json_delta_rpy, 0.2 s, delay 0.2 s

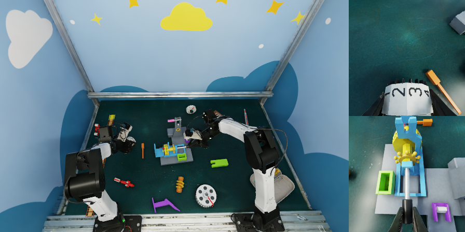R 363 -33 60, -13 69 -71, 99 14 -4, 15. L 393 302 52, 58 -37 -72, -46 -88 8, 57. Camera -112 78 906, 63 -3 -78, -2 -100 2

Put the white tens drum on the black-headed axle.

{"right": {"grip": 0.00}, "left": {"position": {"x": -3.2, "y": -0.7, "z": 0.2}, "rotation": {"roll": -1.1, "pitch": 4.2, "yaw": 3.8}, "grip": 0.18}}
